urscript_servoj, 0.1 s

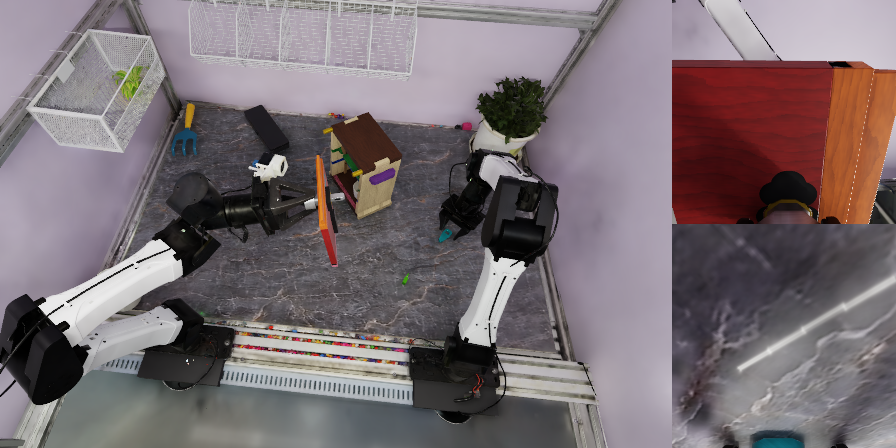R joints -6 124 90 -69 -8 31, 355 -317 15, -20 16 -97, -62 -78 0, 38. L joints -32 54 34 31 47 -98, 192 39 350, 18 -97 14, -2 14 99, 28. Camera -160 -30 888, 50 3 -87, 10 -100 2
servoj([-0.0971, 2.1715, 1.5751, -1.1988, -0.1480, 0.5408]) # right
rq_move(145) # right
servoj([-0.5555, 0.9427, 0.6019, 0.5331, 0.8164, -1.7098]) # left
rq_move(176) # left

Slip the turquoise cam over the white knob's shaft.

servoj([-0.0983, 2.1711, 1.5734, -1.1972, -0.1552, 0.5411]) # right
rq_move(159) # right
rq_move(255) # left
